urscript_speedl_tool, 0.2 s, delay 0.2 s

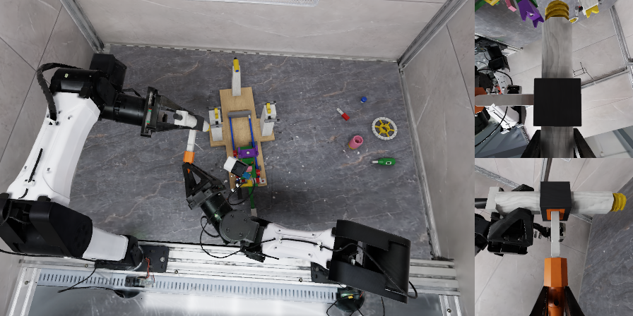R -104 601 192, -58 -10 81, 26 92 30, 16. L -105 529 280, 95 31 -4, 15 -34 93, 28. Camera 829, 1 94 34, 100 -1 0

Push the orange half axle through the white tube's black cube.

speedl(in_tool([0.036, 0.000, 0.035, 0.00, 0.00, 0.00]), a=5) # right
rq_move(255) # right
speedl(in_tool([0.000, 0.000, 0.000, -0.01, 0.00, 0.01]), a=5) # left
rq_move(218) # left
